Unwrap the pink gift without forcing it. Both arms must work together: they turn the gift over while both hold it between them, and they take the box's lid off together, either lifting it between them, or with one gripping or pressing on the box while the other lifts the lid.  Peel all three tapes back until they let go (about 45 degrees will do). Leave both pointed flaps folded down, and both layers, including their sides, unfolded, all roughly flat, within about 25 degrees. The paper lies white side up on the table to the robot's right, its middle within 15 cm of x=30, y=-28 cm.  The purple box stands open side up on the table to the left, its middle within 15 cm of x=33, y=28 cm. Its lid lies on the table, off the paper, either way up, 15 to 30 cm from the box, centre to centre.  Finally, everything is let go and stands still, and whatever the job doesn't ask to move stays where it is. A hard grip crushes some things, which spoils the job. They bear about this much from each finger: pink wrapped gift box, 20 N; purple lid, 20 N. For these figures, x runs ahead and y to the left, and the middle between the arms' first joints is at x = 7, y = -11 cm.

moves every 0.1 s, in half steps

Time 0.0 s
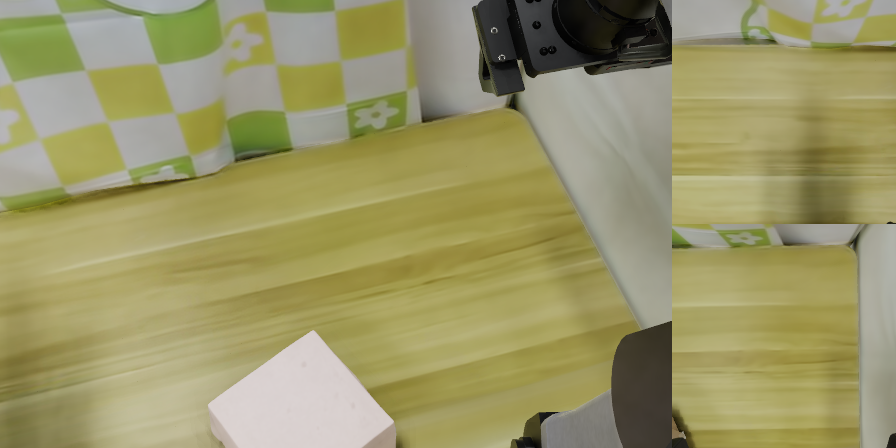C555 R539611366488590542597501525092 L404609332487587547597501526092

R489510488493506502500 L526512489500508497493
R477522474488512505500 L551524476500514497493
R470532462482518505500 L573530466501522496500
R477528463483516504500 L561508477507518498500
R482524457483520504494 L558504480510518498492
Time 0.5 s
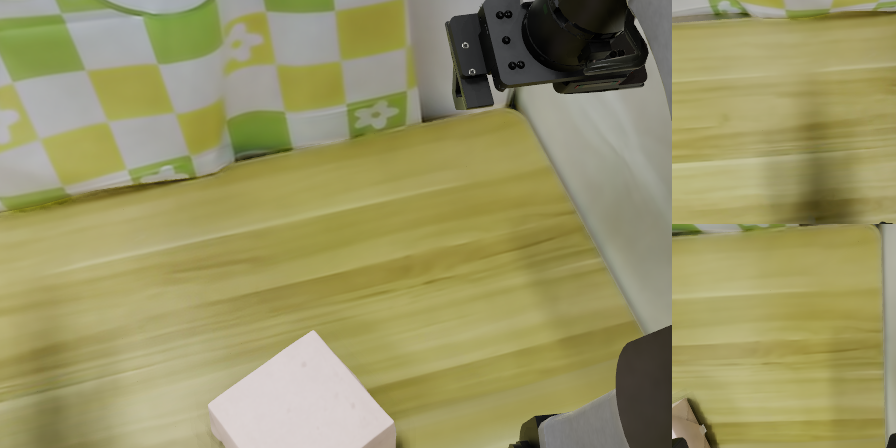C555 R534615364487592536598506521091 L413614326492589545598500518084

R482524451483524504494 L566514481508522497492
R476532443479524505500 L578528476505526494500
R475534440476526506500 L581528473507526493493
R478534440475528504500 L579526474508524491493
R481532443476528503500 L574524478508522488500
